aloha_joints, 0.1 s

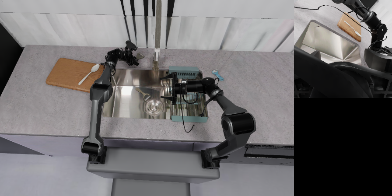R joints 13 93 -58 81 64 32, 298 -34 401, 19 93 -31, 83 2 56, 85. L joints -7 147 -134 -28 49 46, 621 150 245, 52 -40 -76, 63 78 3, 32. Camera -193 18 1177, 48 3 -87, 4 -100 -1
[-0.115, 2.571, -2.343, -0.485, 0.848, 0.797, 0.38, 0.223, 1.623, -1.012, 1.408, 1.109, 0.561, 1.00]

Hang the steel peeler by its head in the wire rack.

[-0.110, 2.566, -2.334, -0.476, 0.863, 0.794, 0.00, 0.223, 1.623, -1.012, 1.408, 1.109, 0.561, 1.00]
